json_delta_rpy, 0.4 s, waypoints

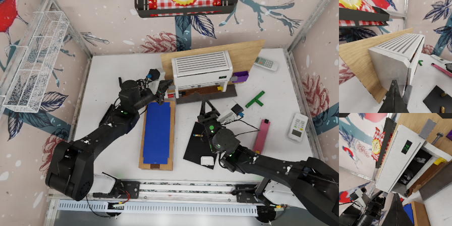R 317 -71 222, 97 23 4, 13 -41 -90, 0. L 401 64 226, 63 -76 -15, -77 -64 0, 0. Camera 0 5 853, 39 8 -92, 3 -100 -8

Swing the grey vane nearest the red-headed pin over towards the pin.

{"right": {"position": {"x": 7.8, "y": -17.4, "z": -22.9}, "rotation": {"roll": -23.3, "pitch": -2.1, "yaw": -3.0}}, "left": {"position": {"x": 7.1, "y": 1.3, "z": -7.6}, "rotation": {"roll": 0.6, "pitch": 1.3, "yaw": -0.6}}}
